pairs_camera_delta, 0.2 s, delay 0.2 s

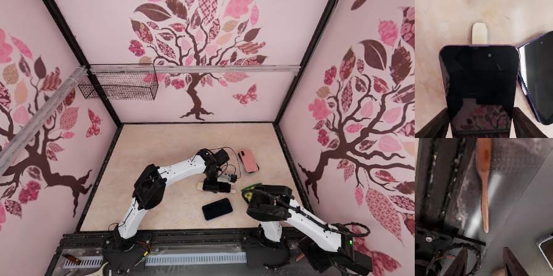R 397 471 675, 2 65 76, 43 68 -59, 39. L 46 243 877, 23 66 72, -16 75 -64, 70. Camera 893, 0 -64 -77

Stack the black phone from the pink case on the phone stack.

R: position x=-4 y=+3 z=+6 rotation rx=+1.0 ry=-1.2 rz=+1.0 grip=+1 | L: rotation rx=+0.1 ry=+0.1 rz=+0.0 grip=-7
